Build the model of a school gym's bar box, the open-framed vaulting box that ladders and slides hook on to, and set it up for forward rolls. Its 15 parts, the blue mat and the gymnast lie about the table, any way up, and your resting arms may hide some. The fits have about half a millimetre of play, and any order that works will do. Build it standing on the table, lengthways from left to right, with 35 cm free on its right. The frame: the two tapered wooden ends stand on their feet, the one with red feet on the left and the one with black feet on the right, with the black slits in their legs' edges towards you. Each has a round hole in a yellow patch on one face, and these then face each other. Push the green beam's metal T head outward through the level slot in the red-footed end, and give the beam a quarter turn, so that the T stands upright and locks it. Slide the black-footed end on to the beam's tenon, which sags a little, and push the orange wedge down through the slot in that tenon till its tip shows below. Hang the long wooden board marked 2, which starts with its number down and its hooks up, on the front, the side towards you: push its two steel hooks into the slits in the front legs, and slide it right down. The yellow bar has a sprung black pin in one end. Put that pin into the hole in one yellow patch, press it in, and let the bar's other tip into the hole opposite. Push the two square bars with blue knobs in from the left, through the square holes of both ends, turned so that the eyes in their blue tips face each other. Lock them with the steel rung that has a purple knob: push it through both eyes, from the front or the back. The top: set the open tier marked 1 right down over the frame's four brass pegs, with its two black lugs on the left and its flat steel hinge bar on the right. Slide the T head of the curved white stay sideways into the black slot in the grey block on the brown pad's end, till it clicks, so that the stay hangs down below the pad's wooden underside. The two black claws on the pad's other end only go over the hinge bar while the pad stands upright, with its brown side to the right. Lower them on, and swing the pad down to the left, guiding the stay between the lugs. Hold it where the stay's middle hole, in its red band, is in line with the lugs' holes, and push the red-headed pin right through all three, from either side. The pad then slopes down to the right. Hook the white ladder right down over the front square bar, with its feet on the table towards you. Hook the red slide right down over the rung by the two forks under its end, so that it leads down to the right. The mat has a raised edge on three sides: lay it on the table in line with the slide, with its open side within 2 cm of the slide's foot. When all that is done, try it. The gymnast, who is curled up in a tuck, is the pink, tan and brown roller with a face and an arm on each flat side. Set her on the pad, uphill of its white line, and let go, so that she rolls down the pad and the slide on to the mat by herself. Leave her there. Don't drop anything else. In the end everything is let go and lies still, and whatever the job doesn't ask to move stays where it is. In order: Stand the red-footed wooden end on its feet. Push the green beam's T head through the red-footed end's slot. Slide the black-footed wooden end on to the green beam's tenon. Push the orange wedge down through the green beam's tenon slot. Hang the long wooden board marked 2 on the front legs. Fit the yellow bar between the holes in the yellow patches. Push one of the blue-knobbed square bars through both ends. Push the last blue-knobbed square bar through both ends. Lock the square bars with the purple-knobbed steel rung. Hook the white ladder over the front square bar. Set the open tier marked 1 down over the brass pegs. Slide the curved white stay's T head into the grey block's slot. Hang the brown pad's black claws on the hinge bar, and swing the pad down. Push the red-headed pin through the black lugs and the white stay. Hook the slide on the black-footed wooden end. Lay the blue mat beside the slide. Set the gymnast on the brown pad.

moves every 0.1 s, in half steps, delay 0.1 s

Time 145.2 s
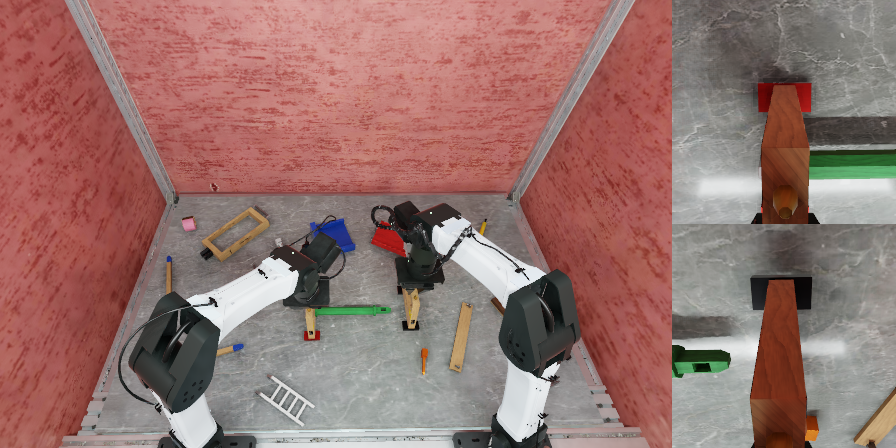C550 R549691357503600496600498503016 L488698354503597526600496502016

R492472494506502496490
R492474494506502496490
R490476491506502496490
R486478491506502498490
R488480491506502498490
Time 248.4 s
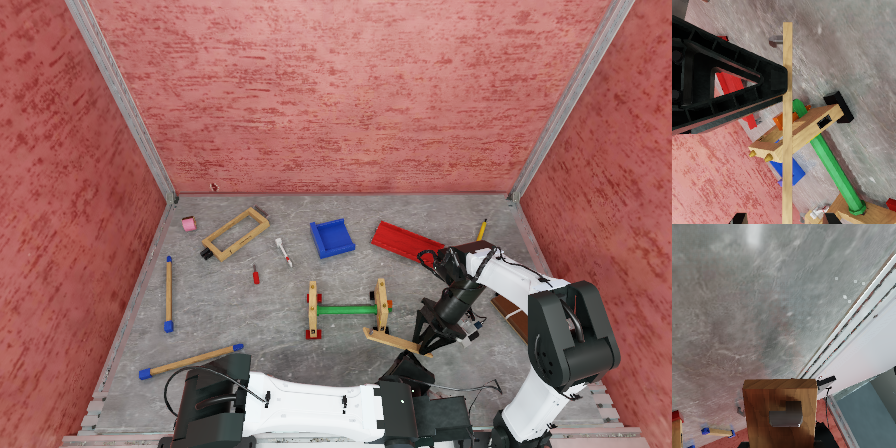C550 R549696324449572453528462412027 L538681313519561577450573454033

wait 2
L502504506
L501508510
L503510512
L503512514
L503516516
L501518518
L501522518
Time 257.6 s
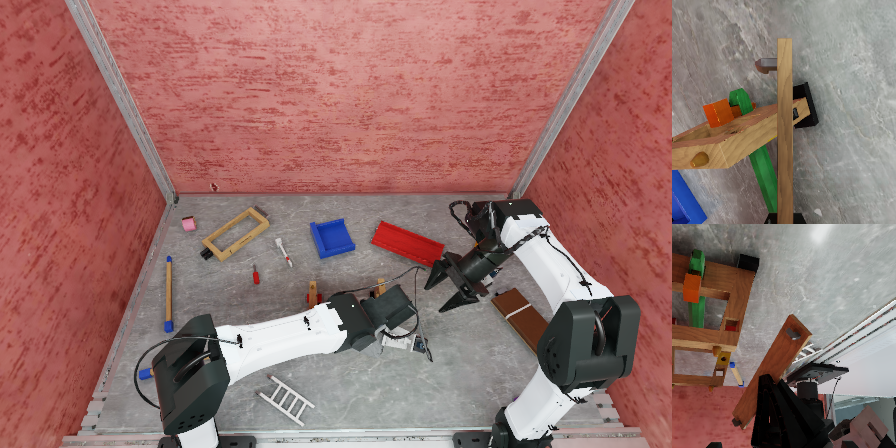C550 R555672343442578476541502409054 L525690334524589540475545414006

R502476540546460493500 L477488473450490469495
R500484544545458490500 L482490471450490467495
R491500546541454486500 L484496471450488467495
R487514549537454484500 L486498471450488467495
R483524551535452482500 L491510473452488469495
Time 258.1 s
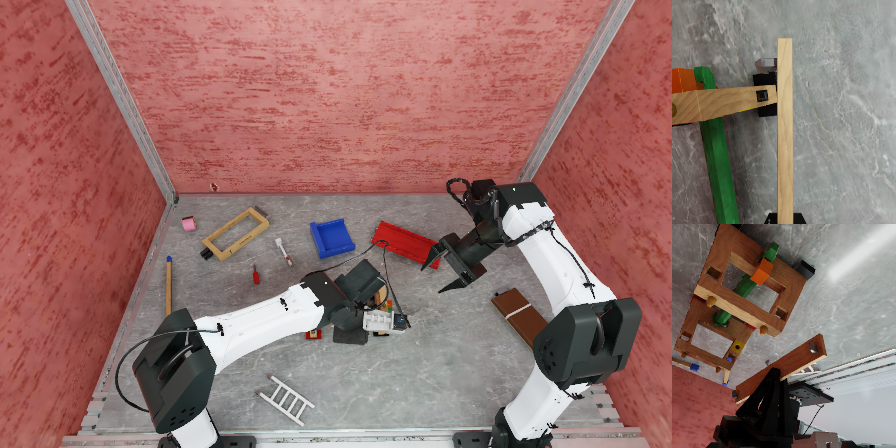C550 R553666350447583485560525424054 L518692334534592517491521403006

R481528555535452480500 L497520476452490469495
R477534559537452478500 L503538478455492472495
R475540561537452478500 L511554485457492474495
R471548560535452476500 L515560485465496478495
R469552562535452474500 L517556487473498482495
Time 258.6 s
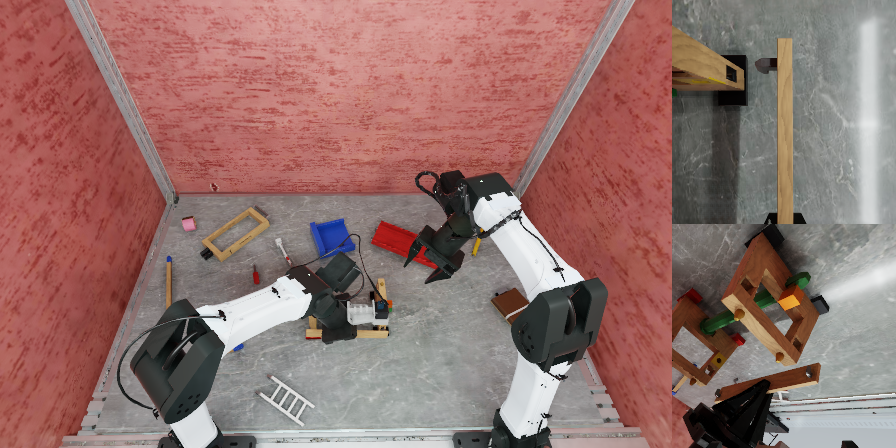C550 R546670357459590485581528449054 L514700333544590497503495400006

R465560560534452472500 L519526489485500485495
R463564556534452470500 L520504493493502486495
R465568550532454468500 L518494493495502488495
R471566547532460468500 L515494491495502490495
R482554545527468473500 L511496491494502492495
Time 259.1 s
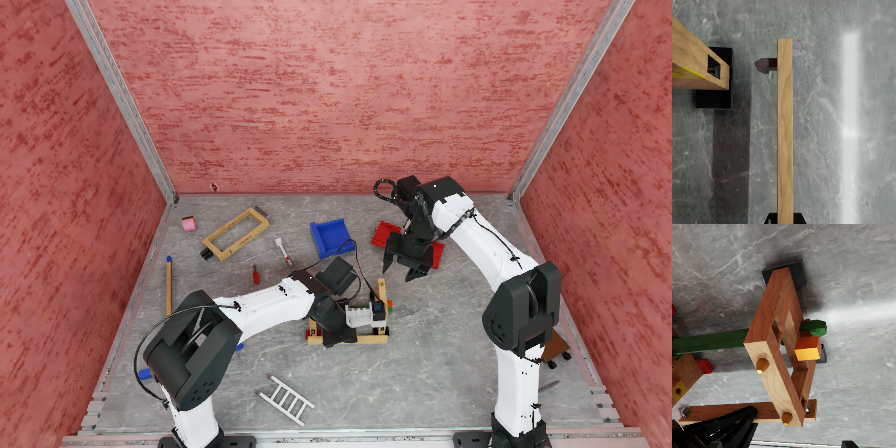C550 R537682362477596486596520479054 L515705332547588491504488401006

R490544541527476477500 L511496491494502492495
R494538540523480479500 L511498491494502492495
R494536536523482481500 L511498491494502492495
R494538530519484481500 L509498490494502492495
R496534528517486483500 L509498488494502494495
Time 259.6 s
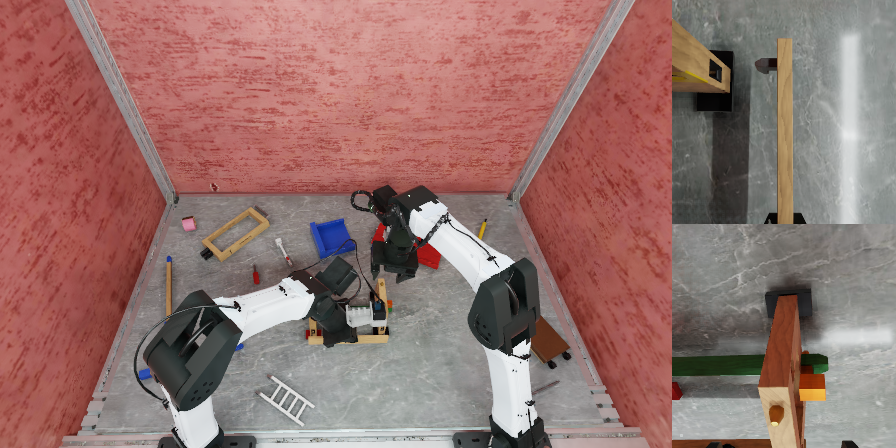C550 R532688364489599491599510495054 L515705332548588491505488401006

R503528526513490487500 L509498488494502494495
R505530524513492487500 L507498488494504494495
R503530522513492487500 L507498488496504494495
R501532520513490485500 L509498488496504494495
R499532518511490487500 L507498488494504494495
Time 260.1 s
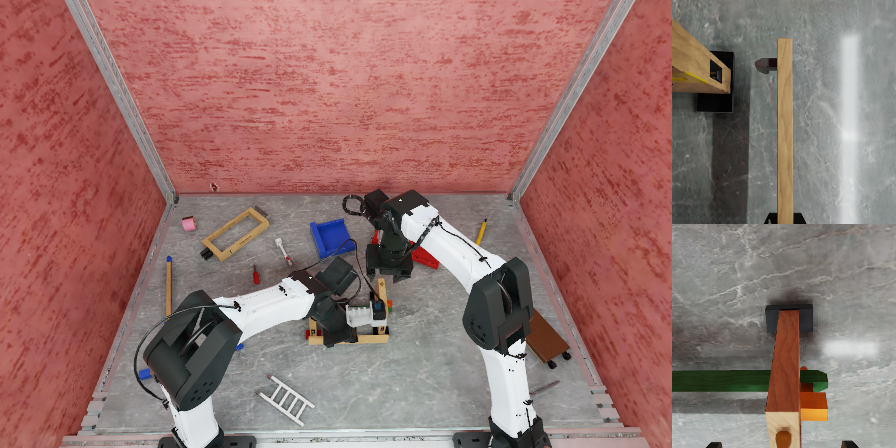C550 R531691365495600495600505500054 L515705332548588491505488401006

R503530518509494488500 L507498490496504494495
R507524520509496490500 L507498488496504494495
R509520521509498490500 L507498488494504494495
R509518519508498492500 L507498488494502494495
R507518518508498492500 L507498488494504494495
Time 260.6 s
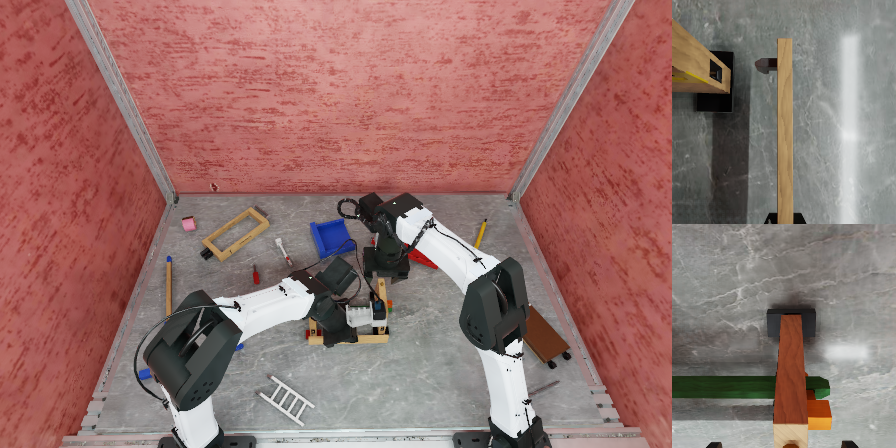C550 R530692365497600496600503503054 L515705332548588491505488401006

R507518518508498492500 L507498488496504494495
R507518518508498492500 L507498488496504494495
R507518516508498492500 L507498488494504494495
R507518516506498494500 L509498488496504494495
R507516516506498494500 L509498490496504494495
R507514516506498494500 L509498490496504494495
R505516516506498494500 L509498490496504494495
R505514516508498494500 L509498488494504494495
R505514518508498494500 L509498488494504494495
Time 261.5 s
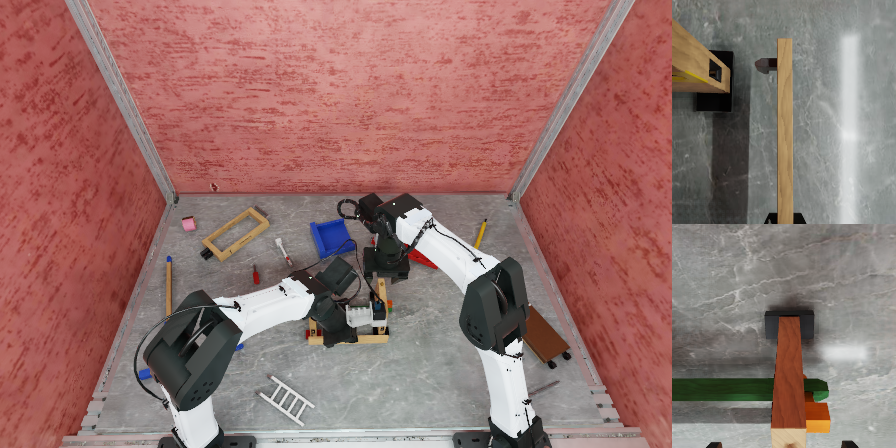C550 R531693365498600496600502503054 L515705332548588491505488401006

R505516516508498494500 L507498490496502494495
R507514516506498494500 L506498492496502494495
R507514516506498494500 L506500492496502496495
R505514516506498494500 L506498492496502496495
R505514518508498494500 L506498492496502496495
R505514518508498494500 L506498492496502496495
R505514518508498494500 L506498492496502496495
R505514518508498494500 L506498492496502496495
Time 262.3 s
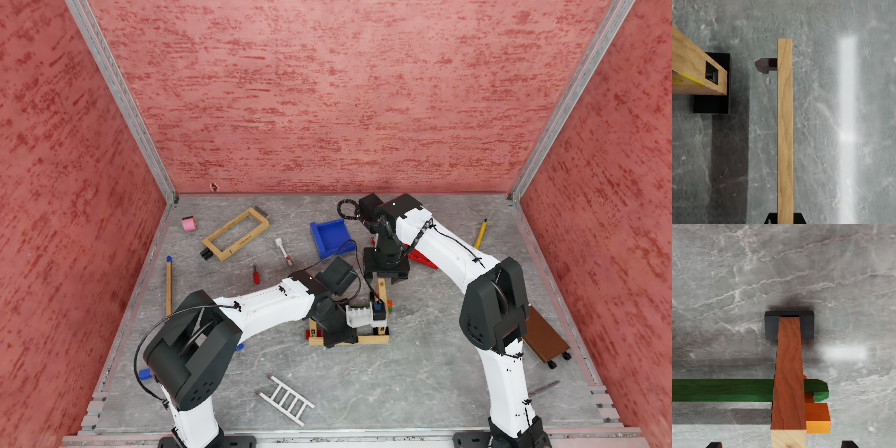C550 R531693365498600496600502503054 L515705332548587491504487401006

R505514516508498494500 L504498494
R507514516506498494500 L504500494
R507514516506498494500 L502500496
R505514516506498494500
R507518522510496493500
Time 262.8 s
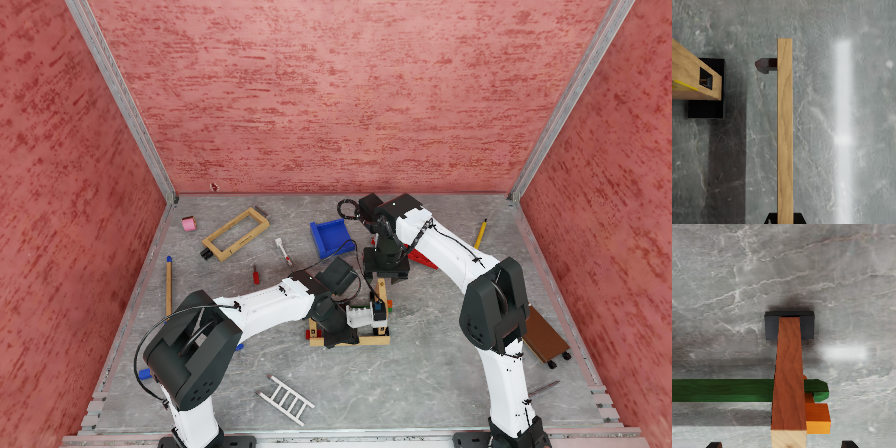C550 R531693365498600496600502503054 L516705331549586489504486401006

R509522527513496491500
R510524531513496489500
R509524527513496491500
R509522523511496491500
R505512514506498494500
R502504506502498498500
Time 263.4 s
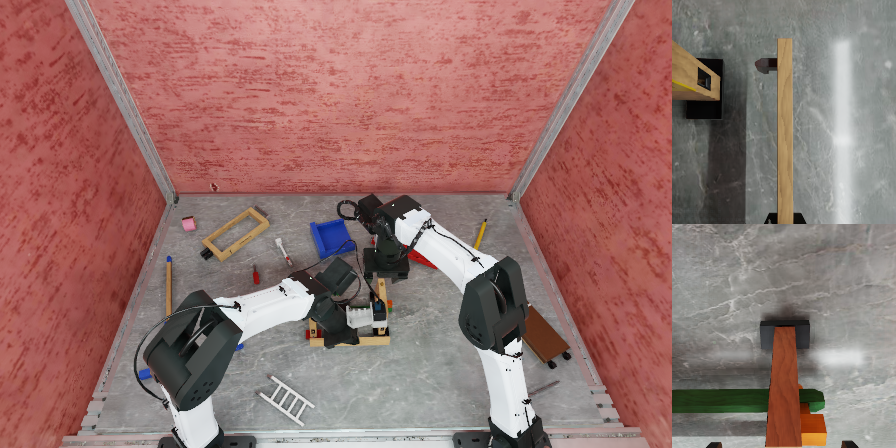C550 R531694366500600498600500503054 L516705331550586489504485401006

R502504508
R501504510
R501504512
R501504512506498498500
R501504514506498496500
R501504514506498496500
R501504514506498496500
R501504514506498498500
R501504514506498498500
R499504512506498498500
R499504512506498498500
R499504512506498498500
R499504512
R501504512506498498500
R501504512
R501504510
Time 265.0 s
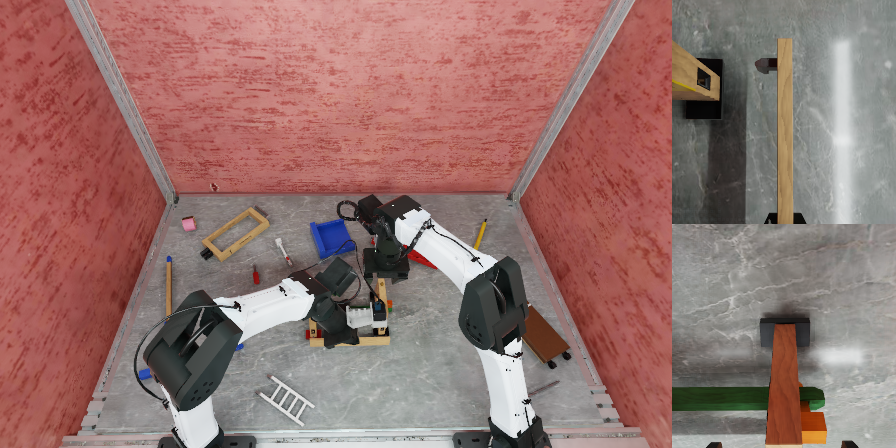C550 R531694366500600497600500504054 L516705331550586489504485401006

R504504508
R504504508
R504504508
R504504508
R504504508
R504504508
R504504508
R504504508
R502504506
R502504504
R502504502
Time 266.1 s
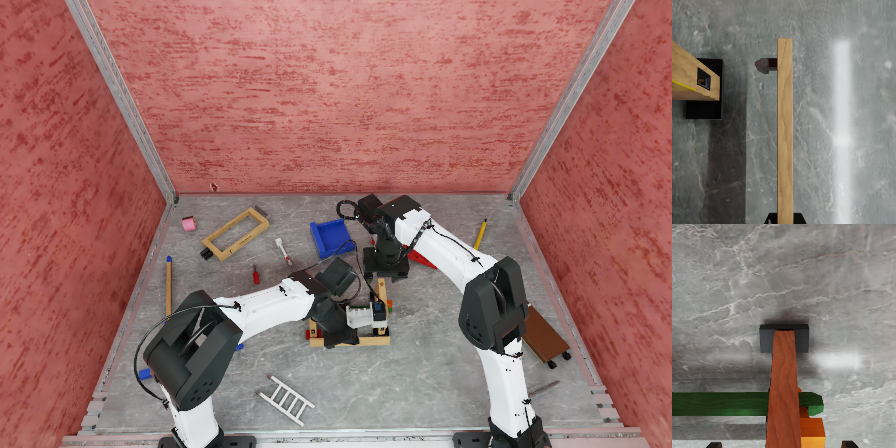C550 R531694367500600499600500504054 L516705331550586489504485401006

hold
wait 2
R502510500498500500492 L500504504
R502516500500502500492 L500508506
R502518500500502498495 L500510508
R502520498 L499514510
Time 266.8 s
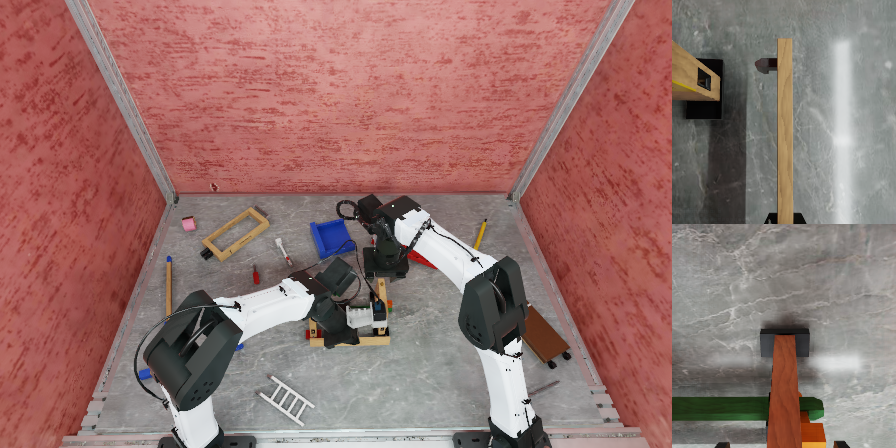C550 R531695367500600500600500505047 L516705331550586489504485401006

R502518502 L499516512
R500518500 L499514512502502500495
R500520498 L499514514
R500522498 L499512514
R500522498 L499512516
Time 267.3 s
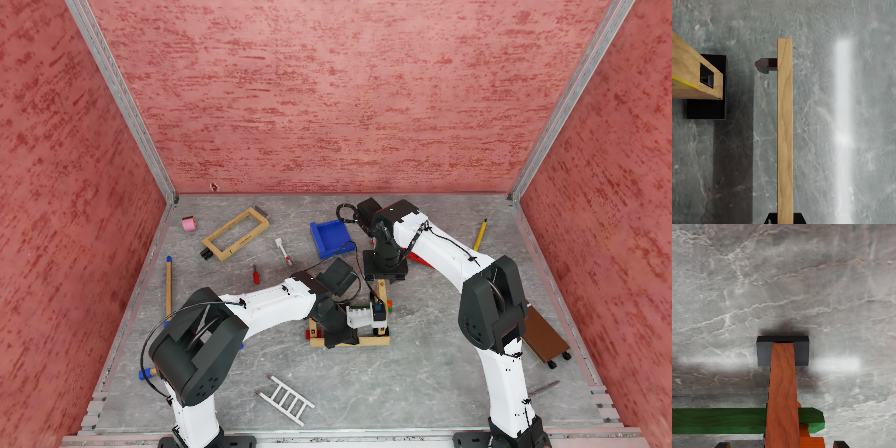C550 R531698367501600500600499505046 L516707332549586489504485401006

R500520498 L499512516
R500520500 L499512516
R500520498 L499510516
R500522498 L501506514
R500524498 L501502510
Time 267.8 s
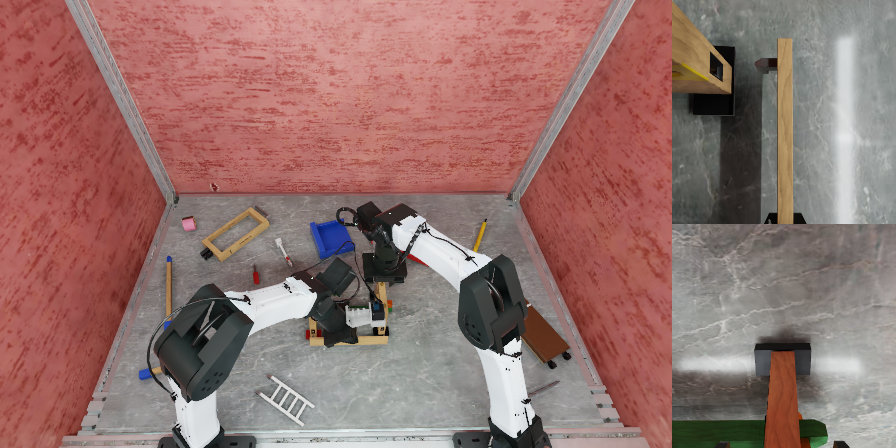C550 R531701367501600500600499505046 L516710333549586489504485401006

R500522498 L502500508
R500522498 L502500508
R500522498 L502500508
R500520496 L502500508
R502516496 L502500508
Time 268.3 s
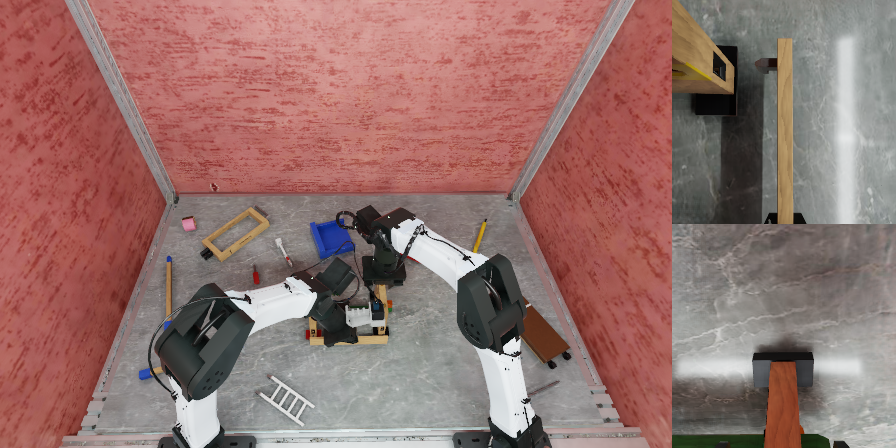C550 R531704367501600500600499505046 L516710334549586489504485401006

R502510496 L502500508
R500506498 L502500506
R502506496 L502500508
R502506496 L502498506
R502506496 L502496506
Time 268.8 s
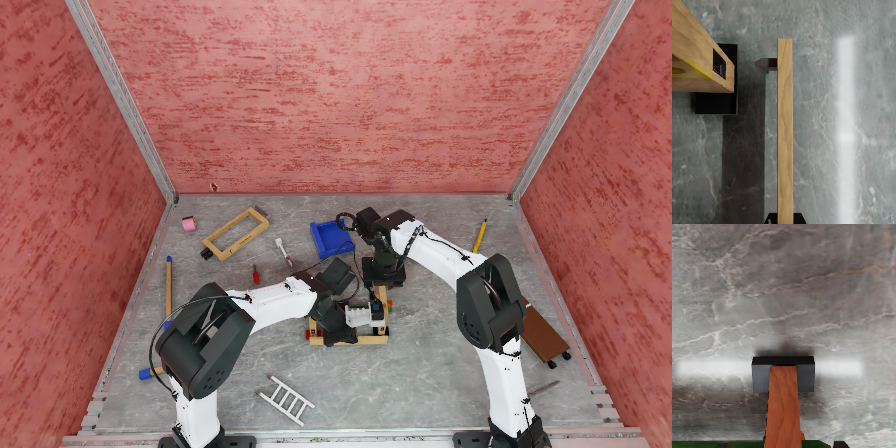C550 R531705367501600500600499505046 L515710334549586489503485401006

R502506496 L504496506
R502506496 L504496504
R502506494 L504496504
R502506496 L502496506
R502506496 L504496506
R502506494 L504496506
R502504496 L504496504
R502504494 L504496506
R502504496 L504496504
R502504494 L504496506
R502504494 L504496504
R502506496 L504496506
R502504494 L504496506
R502504494 L504496504
R502504496 L504496504
R502504494 L504496506
R502504496 L504496504
R502504494 L504496504
R502504494 L504496504
R502504496 L504496506
R502504496 L502496504
R502504494 L504496504
R502504494 L504496504
R502504494 L504496504
R502504496 L504496504
R502504496 L504496504
R502504496 L502496504
R502504496 L504496504
R502504496 L502496504
R502504496 L502496504
R502504496 L502496504
R502504496 L502496504
L502498504
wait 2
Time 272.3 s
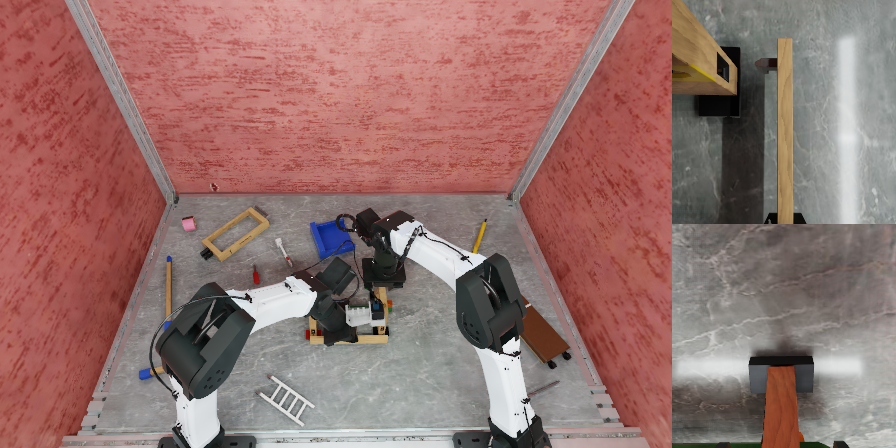C550 R531706367501600500600499504046 L516710334549586489503486401006

hold
L502498502
L500498502
R500498500500500500460
R500498500500500500460
R500498500500500500474
R500498500500500500485
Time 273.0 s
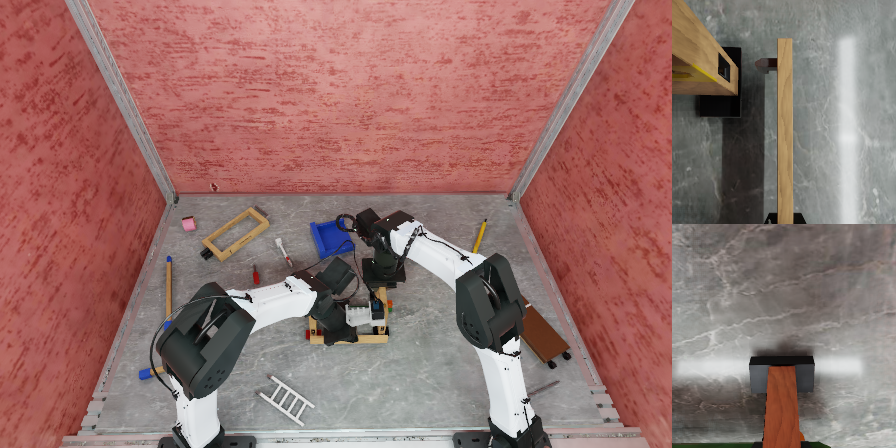C550 R531706367501600500600499504016 L516710334549586489503486401006

R500498502500500502485
R498498502500500502485
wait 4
L502500504502498498495
L502500506502494498495
L499502512
L497504514
L495504514
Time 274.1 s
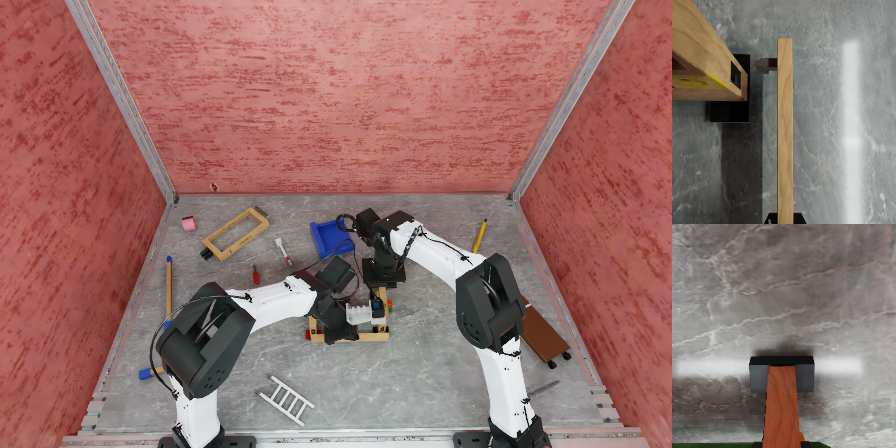C550 R531706367501600500600499504016 L516710336551586491503487401006

L497506514
L500506508
L498504502
L498504500
hold
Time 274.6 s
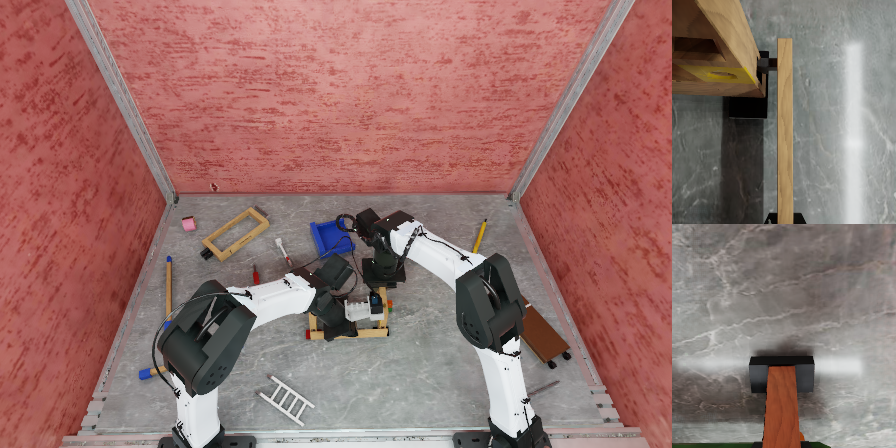C550 R531706367501600500600499504016 L516710338551586491505487401006

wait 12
L500502500
L500502504496500502495
L500502506
L500502508
L500500508
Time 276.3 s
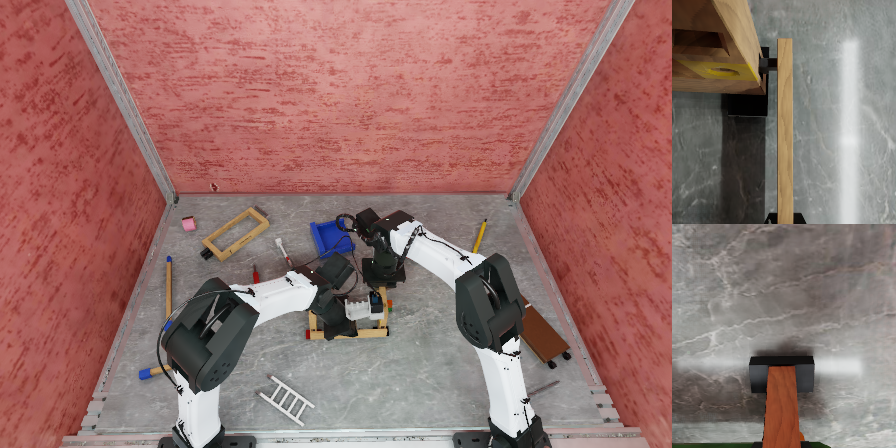C550 R531706367501600500600499504016 L516711338550586489505485401006

L499500512
L501502516
L501502520
L501502518
L501502516
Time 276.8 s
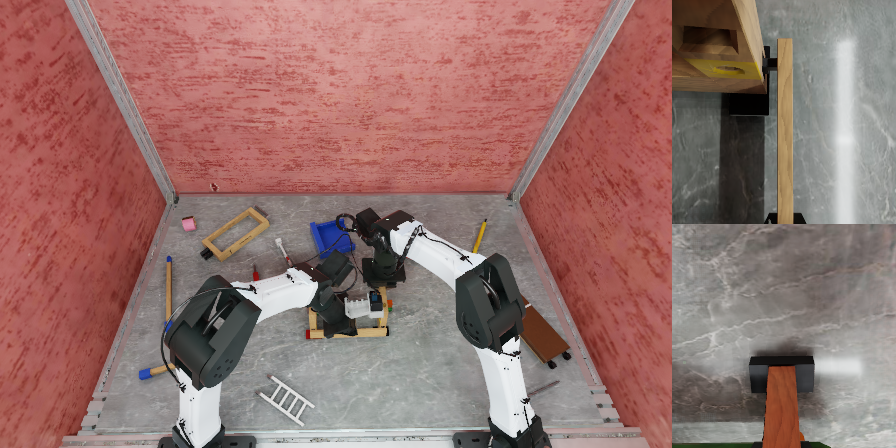C550 R531706367501600500600499504016 L515711339550586487504482402006

L501502516506498500495
L501502516506498500495
L501502514506498500495
L501502514506498500495
L501502514506498500495
L501502514506496500495
L501502514506496500495
L501502514506498500495
L501502514506498500495
L501502514506496500495
L501502514506496500495
L501502514506496500495
L501502514506496500495
L501502514506498500495
L501502514506498500495
L501502514506498498495
L501502514506498500495
L501502514506498500495
L501502514506498500495
L501502514506498500495
L501502514506498500495
L501502514506498498495
L501502514506498500495
L501502514506496500495
L503502516508496502495
L503502516508496502495
L503500516508496500495
L503500516508496500495
L503500516508496500495
L503500516508496500495
L503502514508496500495
L503500514508496500495
L503500514506496500495
L503500512506496500495
L504500508508496500495
L504500504508496500495
L502498500508496502495
L502498496508496502495
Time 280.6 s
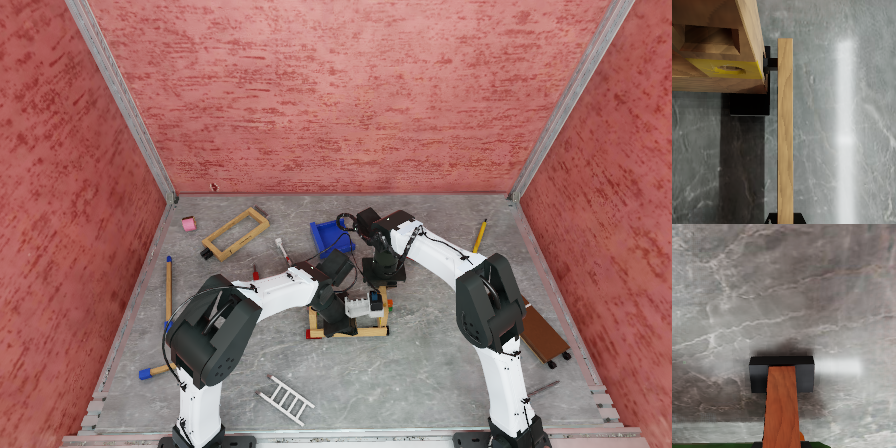C550 R532706368501600500600499504016 L516711339550586487504483402006

L502498494508496502495
L500496494508494502495
L498496494506494502495
L498494496506496502495
L498492500
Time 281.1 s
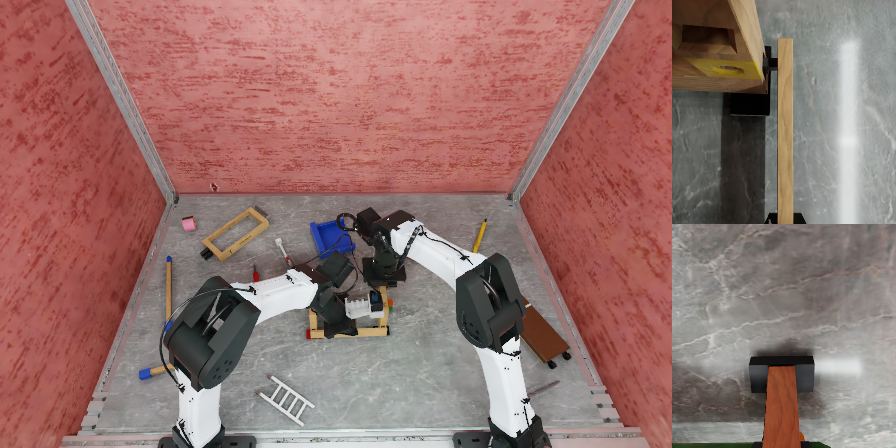C550 R532706368501600500600499504016 L516711339550586489505484401006

L498492500
L500492502
L504492500
L506494498
L508496498
L508498500
L506500502
L504502502
L502504502
L500506502
L498506502
L496506502
L496504500
L494502502
L494500502
L494498502
L494496502
L496494504
L498492504
L500492504
L500494506
L500496508
L499498510
L499500512
L499500512
L499500512
L499500512
L499500510
L499500510
L499500512
L499500512
L499500510
L502498504
L502496500
L502496494
L503494488
L503494484
L501492480
L501494486
L498494492
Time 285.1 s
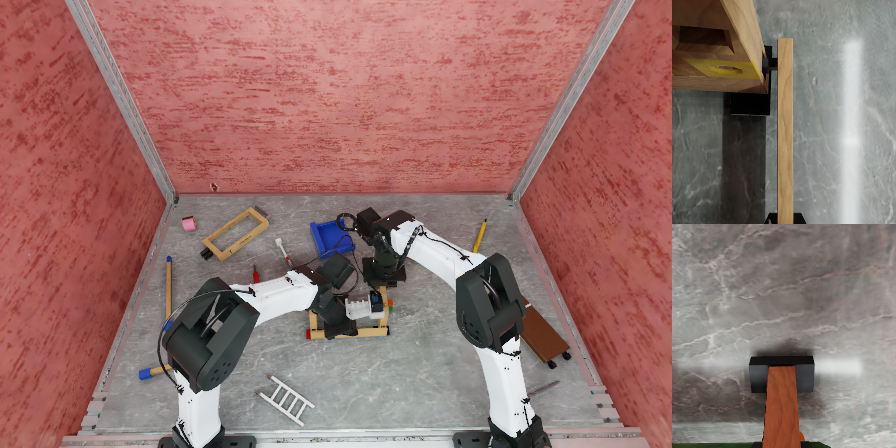C550 R532706368501600500600499504016 L516711339549586491506486401006

L498496496
L498496500
L500496498
L500496498
L500496498
L500496498
L500496498
L500496498
L500496498
L500496498
L500496498
L500496498
L500496498
L500496498
L500496498
L500496498
L500496498
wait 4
L500498504
L501498510
L501500514498500498495
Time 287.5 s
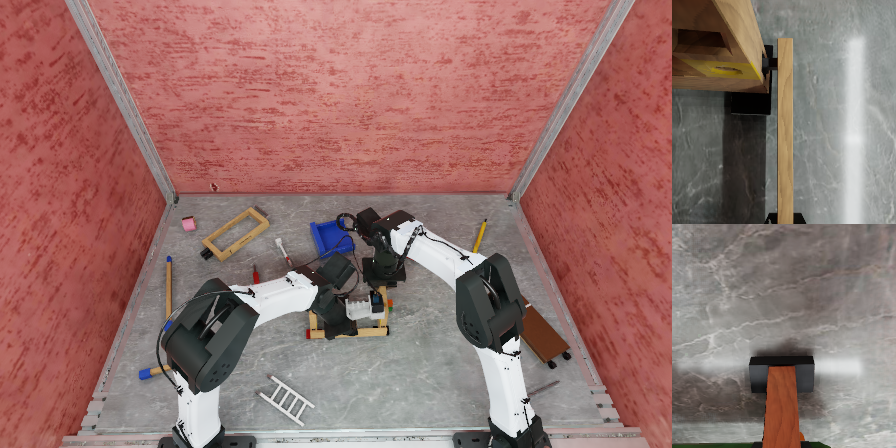C550 R532706368501600500600499504016 L516711339548587491506487401006

L503500520
L505502518
L507504510498502494495
L507504510498502494495
L507504510498502494495
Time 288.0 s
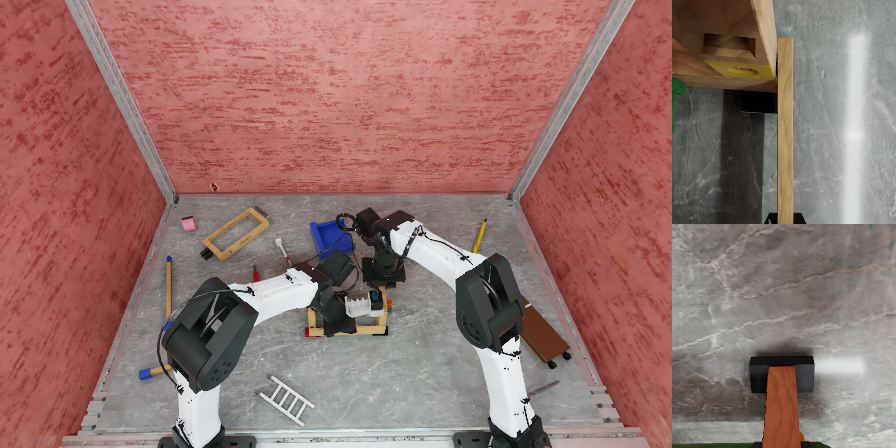C550 R531706367501600500600499503016 L515710340547588492507487401006

L507504510498502494495
L507504510498502494495
L507504510498502494495
L507504510498502494495
L507504510500502494495
L508504508
L508502508
L506502506
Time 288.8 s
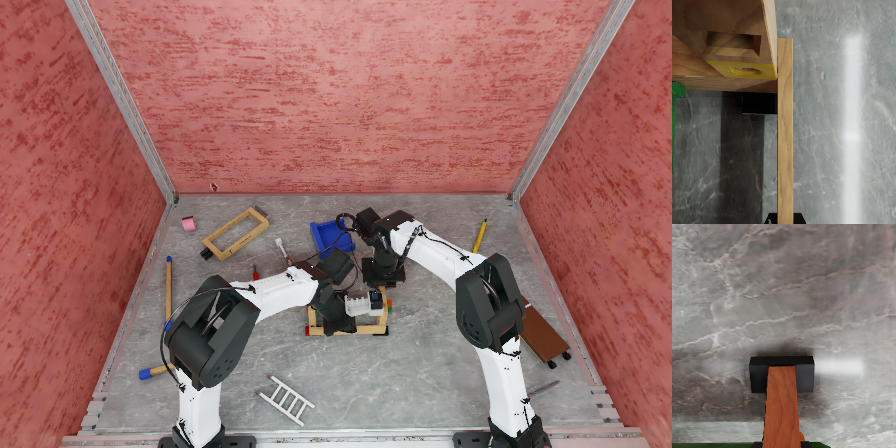C550 R531706367500600500600500504016 L515710340548587490505486401006

L506502506
L506502506
L506502506
L506502506
L506502506
L506502506
L506502506
L506502506
L504502506
L504500506
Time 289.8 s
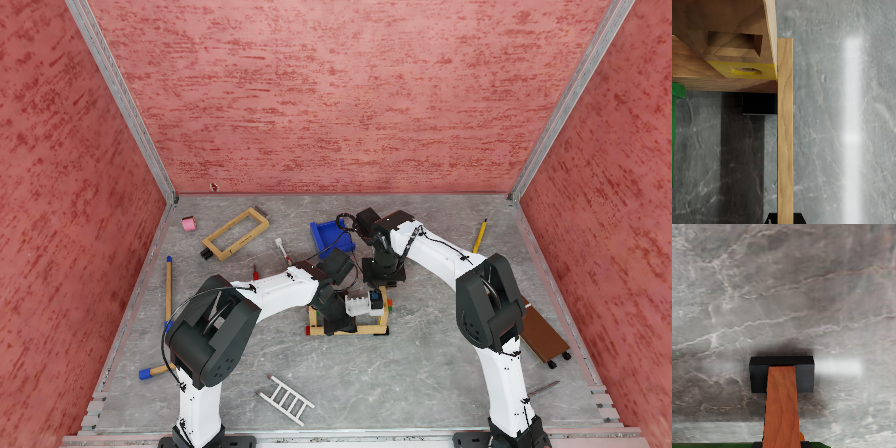C550 R531706368501600500600499504016 L515711340549587490505485401006

L504500500
L504500494502502498495
L503502490
L503502484502504498495
L503502478500506498495
L503502474500508498495
L502502472500508500495
L502502470500508500495
L499502476500506500495
L499502482498506500495
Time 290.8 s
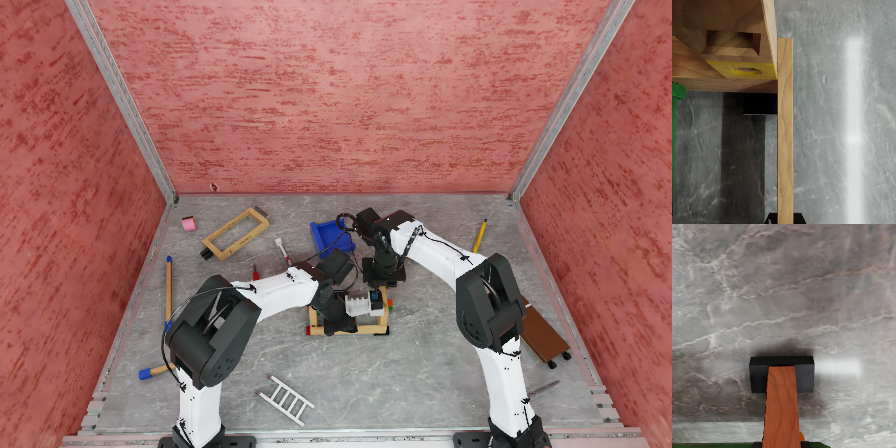C550 R532706368501600500600499504016 L516711341549587490504486401006

L499502486498506500495
L499502490498506500495
L501502486498506500495
L501502486498506500495
L501502486498506500495
L501502486498506500495
L501502486498506500495
L501502486498506500495
L501502486498506500495
L501502486
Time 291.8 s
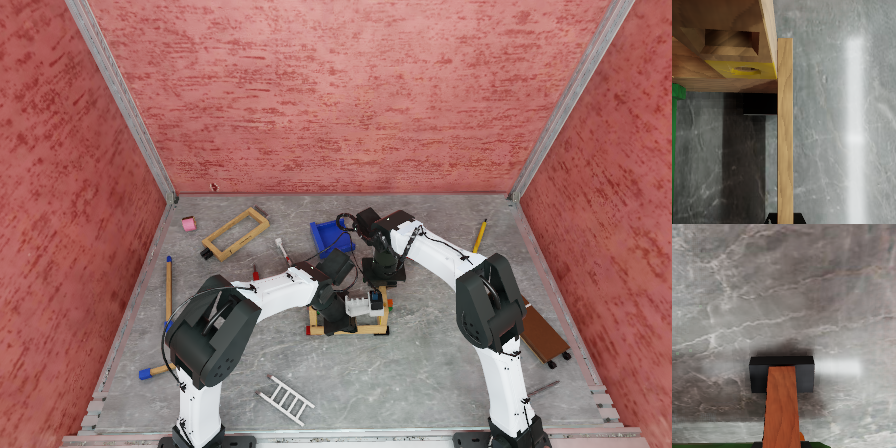C550 R532706368501600500600499504016 L516711341549586490503487401006

L501502486
L501502486
L501502488
L499502488
L499502488
L499502488
L499502488
L499502488
L499502488
L499502490
L499502490
L499502490
L499502490
L499502490
L499502490
L499502490
L499502490
L499502490
L499502490
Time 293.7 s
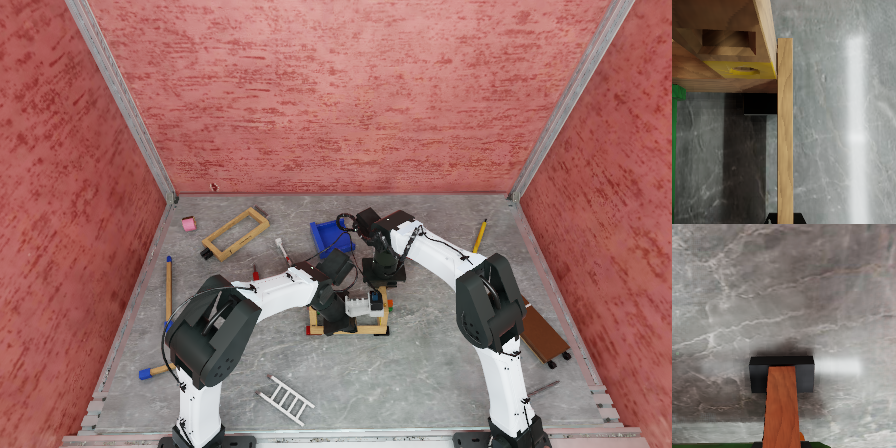C550 R532706367501600500600499504016 L515711341549586490502487401006

L498500492
L498500492
L498500492
L498500492
L498500492
L498500492
L498500492
L498500492
L498500492
L498500492
L498500494
L498500494
L498500494
L498500494
L498500494
L498500494
L498500494
L498500494
L498500494
L498500496
L498500496
L498500496
L498500496
L498502496
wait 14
L500502504
L500502506
L501502510498500502495
L503504514
L503504514
L503504520
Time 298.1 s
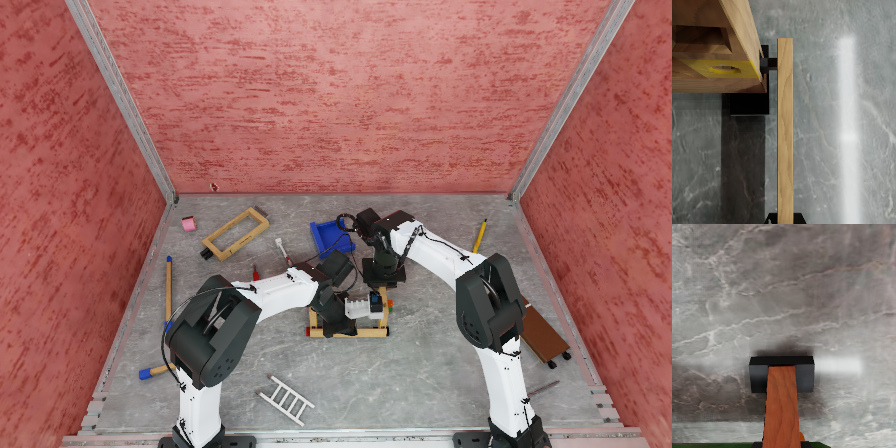C550 R532706367501600499600499504016 L515711339550586487501484401006

L504498528506500500495
L506496534508498498495
L506496536510498499495
L506496536510498501495
L504498536510498501495
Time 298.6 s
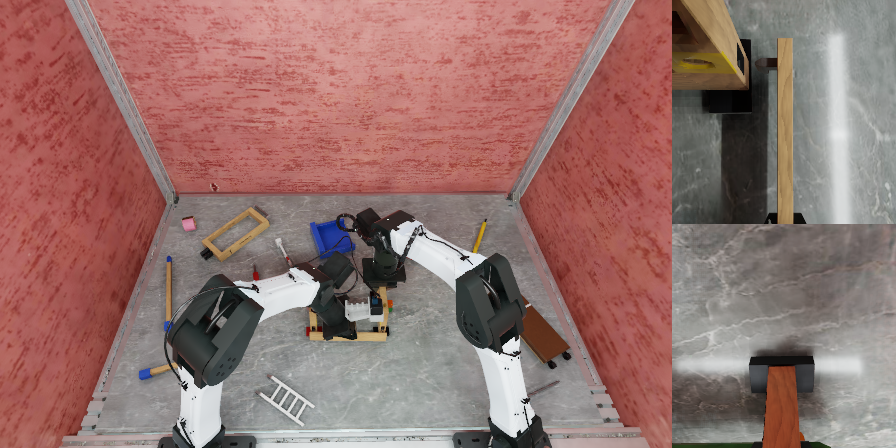C550 R532706367501600499600499504016 L515712337549586483500480402006

L504498536510498501495
L504498536512498501495
L504498536512498501495
L504498536512498499495
L504498536512498499495
L504498536512498499495
L504498536510498501495
L504498536510498501495
L504498534510498501495
L502500530510498501495
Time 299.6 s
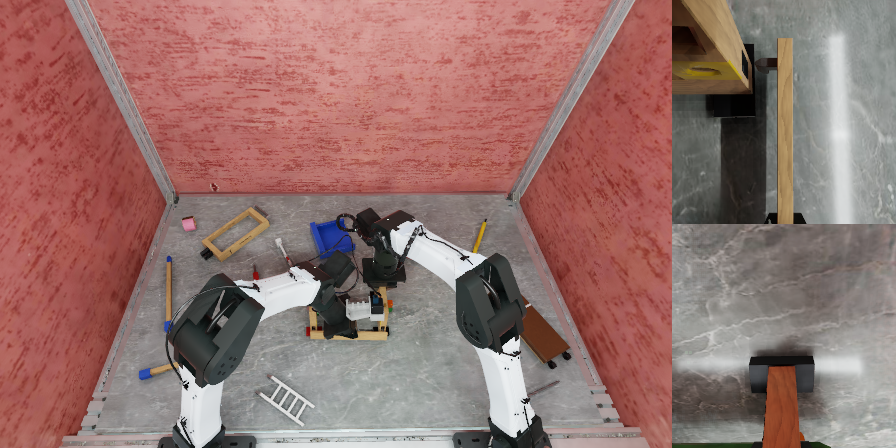C550 R532706367501600499600499504016 L516711337549586483500481402006

L502500528510498501495
L502500530510496501495
L500500530510496501495
L500500530510496501495
L500500530508496500495
L500500530508496500495
L500500530508496500495
L502500528508498500495
L503500522510498501495
L501498514508498500495
L500498508508496500495
L498496506508496500495
L496496502510496501495
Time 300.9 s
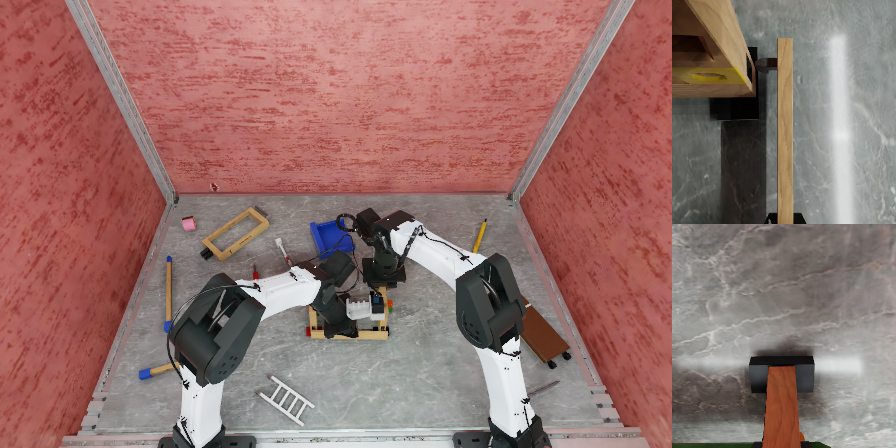C550 R532706367501600499600499504016 L516712338549586483500481402006

L498490498510496501495
L498484498510496501495
L500480502512494501495
L497482512512494501495
L497486520512494501495
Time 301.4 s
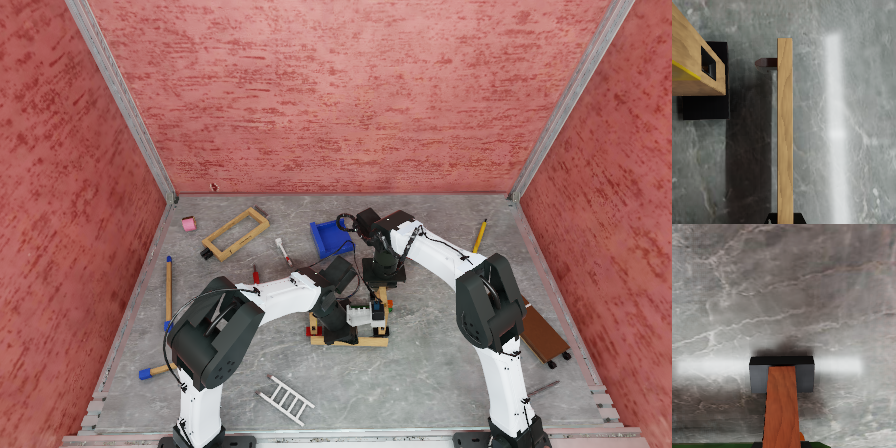C550 R532706367501600499600499504016 L516712334549586482499480402006

L494490528510494501495
L494490532510494501495
L496490534510494501495
L496492538510494501495
L496492538510494501495
L496492534510494501495
L496496528510496503495
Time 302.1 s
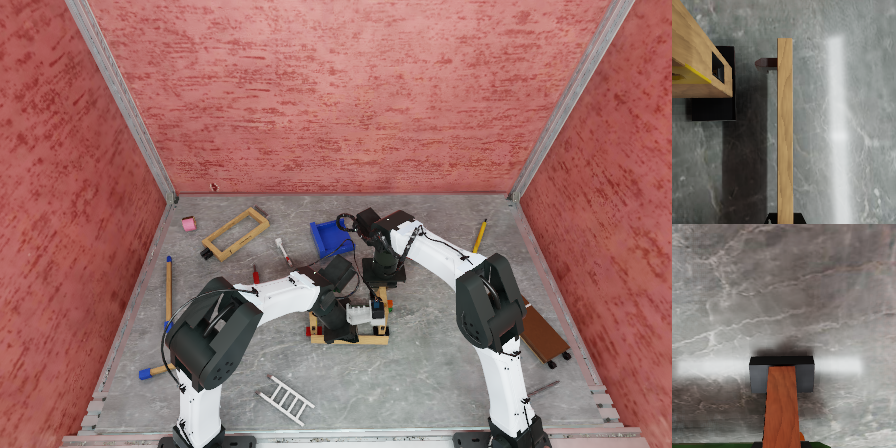C550 R532706367501600499600499504016 L516712335549585483499481402006

L497496526508496502495
L497496526508496502495
L497496526508496502495
L497496526508496502495
L497498526508496502495
L497498524508496502495
L495502516506498502495
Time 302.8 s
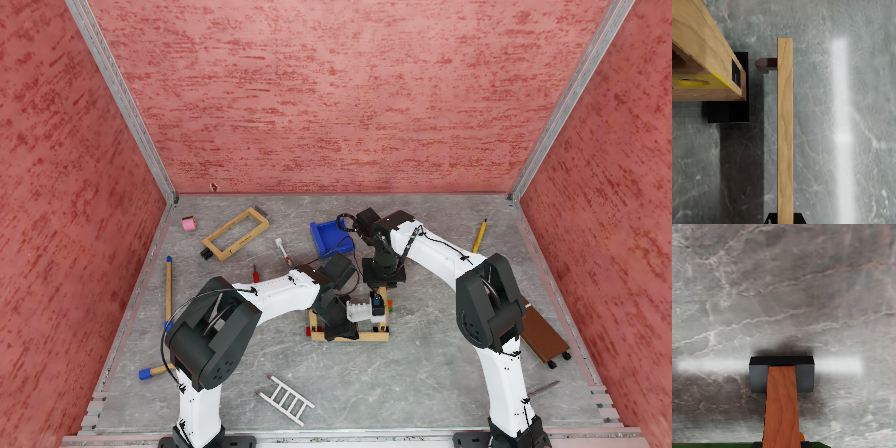C550 R532706367501600499600499504016 L516711337550585485500483401006

L495504510
L495504510
L495504510
L495504510
L495504510
L495504510
L498504508
L500502506
L502502504
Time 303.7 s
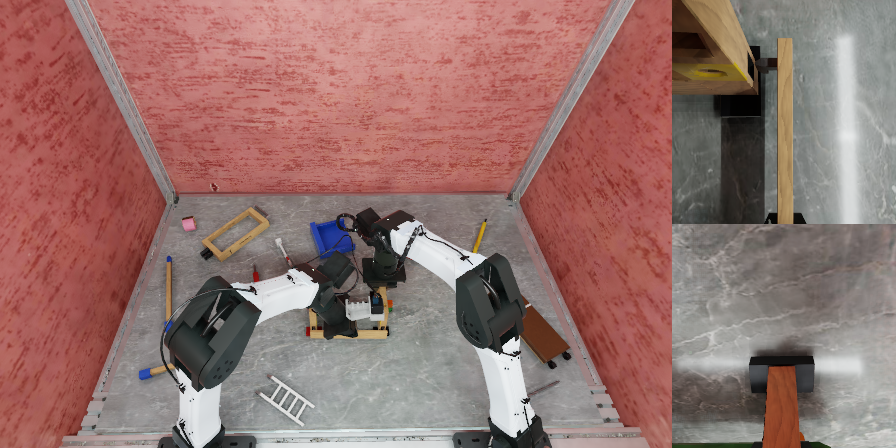C550 R532706367501600499600499504016 L516711338549586487501484401006

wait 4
L502498504
L502494504500498500495
L502492504
L502492504
L502496502
L504498500
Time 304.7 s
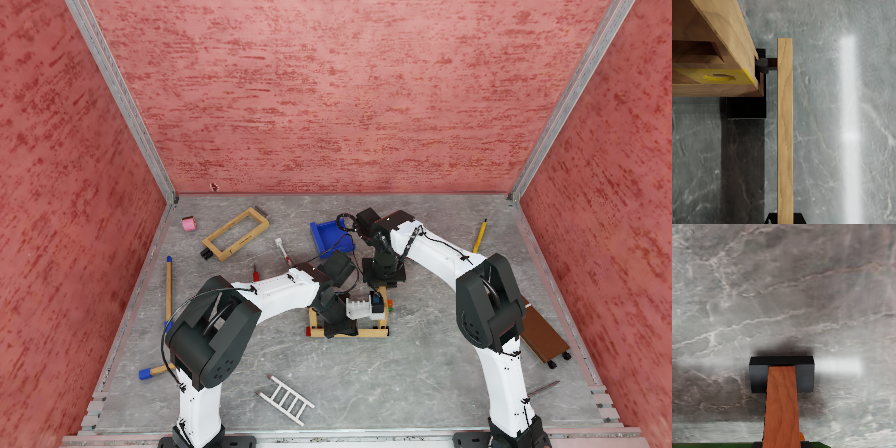C550 R532706367501600500600499504016 L516711338549586488501485401006

L506502500
L506504500
L506506500
L504506500
L502506502
